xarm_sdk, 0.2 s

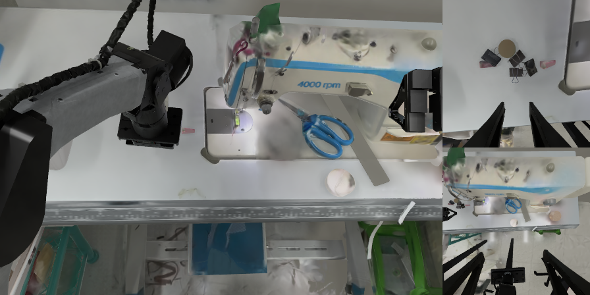R 277 -300 320, 46 -1 -89, -1 -100 0, 93. L 397 53 49, 18 -3 -98, -11 -99 1, 39. Camera 5 2 691, 51 -10 -86, -4 -100 9
right.set_servo_cartesian([277.3, -300.0, 319.9, 179.9, -27.7, -0.6])
right.set_gripper_position(850)
left.set_servo_cartesian([396.9, 52.5, 49.0, 179.4, -10.3, -6.0])
left.set_gripper_position(357)

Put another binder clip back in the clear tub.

right.set_servo_cartesian([277.2, -299.9, 320.0, 179.9, -27.7, -0.6])
left.set_servo_cartesian([405.5, 48.5, 53.9, 179.1, -12.8, -4.9])
left.set_gripper_position(364)
